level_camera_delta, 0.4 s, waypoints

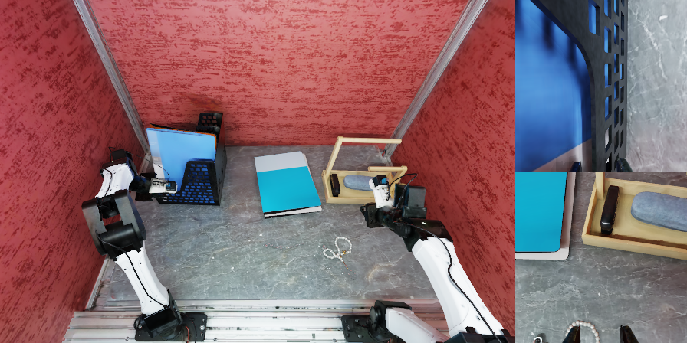R 366 699 417, -12 73 67, 99 1 16, 27. L -359 808 546, 29 90 33, -3 35 -94, 23. Camera 895, 1 78 63, 100 -2 0

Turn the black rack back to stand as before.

R500500499500500499499 L490481500505498504501
